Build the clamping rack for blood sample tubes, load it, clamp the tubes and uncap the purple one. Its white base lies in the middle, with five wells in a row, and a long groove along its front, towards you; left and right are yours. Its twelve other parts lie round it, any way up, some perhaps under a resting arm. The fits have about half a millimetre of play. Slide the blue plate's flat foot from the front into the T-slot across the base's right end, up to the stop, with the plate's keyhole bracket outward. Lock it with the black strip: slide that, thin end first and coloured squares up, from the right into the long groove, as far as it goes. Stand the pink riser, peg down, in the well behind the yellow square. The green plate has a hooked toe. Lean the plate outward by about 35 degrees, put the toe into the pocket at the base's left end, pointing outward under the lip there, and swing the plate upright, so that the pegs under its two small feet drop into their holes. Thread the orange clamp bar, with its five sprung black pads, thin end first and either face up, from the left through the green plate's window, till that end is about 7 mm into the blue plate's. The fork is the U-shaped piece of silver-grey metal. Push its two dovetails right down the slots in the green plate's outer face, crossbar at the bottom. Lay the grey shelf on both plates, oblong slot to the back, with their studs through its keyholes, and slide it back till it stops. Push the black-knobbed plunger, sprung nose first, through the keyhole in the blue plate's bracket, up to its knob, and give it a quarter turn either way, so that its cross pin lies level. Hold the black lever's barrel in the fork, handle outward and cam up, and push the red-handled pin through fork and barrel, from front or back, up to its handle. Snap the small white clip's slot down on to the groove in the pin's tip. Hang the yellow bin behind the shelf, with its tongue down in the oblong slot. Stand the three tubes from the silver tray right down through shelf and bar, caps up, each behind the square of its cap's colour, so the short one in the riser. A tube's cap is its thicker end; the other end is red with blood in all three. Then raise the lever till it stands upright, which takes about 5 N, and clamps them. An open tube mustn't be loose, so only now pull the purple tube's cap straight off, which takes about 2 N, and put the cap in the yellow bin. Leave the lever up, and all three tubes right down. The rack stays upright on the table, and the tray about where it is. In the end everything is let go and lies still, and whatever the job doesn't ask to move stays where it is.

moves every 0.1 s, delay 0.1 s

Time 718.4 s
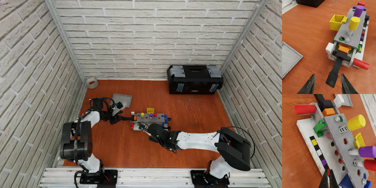C552 R515706346472567569539442572003 L471704367577556531537501407042

R495516502497488484500 L496498485501527499500
R495516502497491489500 L499496484501522498500
R494512504498493493500 L500494486501518497500
R493511505498494495500 L499494490500515497500
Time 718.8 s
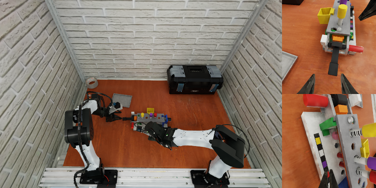C552 R515710347475572565523439576003 L467706366580558512514500401042

R492511505498495496500 L498495494500513498500
R491507504498496498500 L500494494501510498500
R491507504499497499500 L500495494500508498500
R491507505 L498496495500508499500
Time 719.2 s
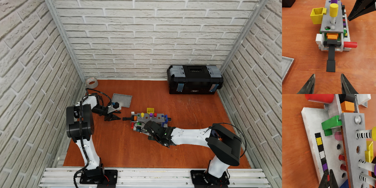C552 R514712349477573564518439577003 L466705365582558503504500400042

R491508505 L498497498500507499500
R491506504 L499498498500505500500
R491503503 L501498495500503500500
R491501502 L501498496
